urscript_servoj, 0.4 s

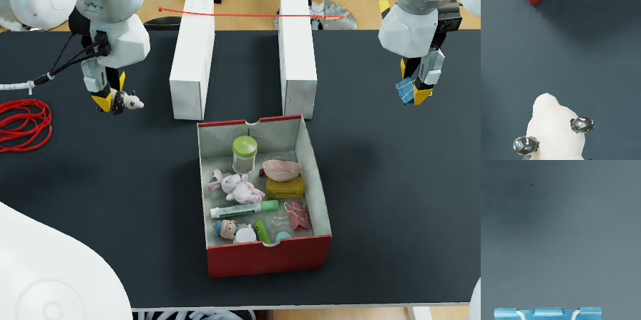R joints -119 57 -16 90 -62 30 17, 823 -282 143, 1 0 -100, 99 15 1, 52. L joints 124 59 13 99 60 33 -7, 780 263 150, 0 1 -100, -96 29 0, 34. Camera 91 41 843, 62 -1 -78, 0 -100 1
servoj([-2.0796, 0.9940, -0.2781, 1.5713, -1.0858, 0.5241, 0.2900]) # right
rq_move(161) # right
servoj([2.1624, 1.0290, 0.2259, 1.7330, 1.0553, 0.5689, -0.1306]) # left
rq_move(193) # left

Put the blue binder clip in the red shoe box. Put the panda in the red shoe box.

servoj([-2.0933, 1.0763, -0.2121, 1.8418, -1.1990, 0.5436, 0.0840]) # right
rq_move(237) # right
servoj([2.2506, 1.0481, 0.1189, 1.9036, 1.0608, 0.6027, -0.4116]) # left
rq_move(255) # left
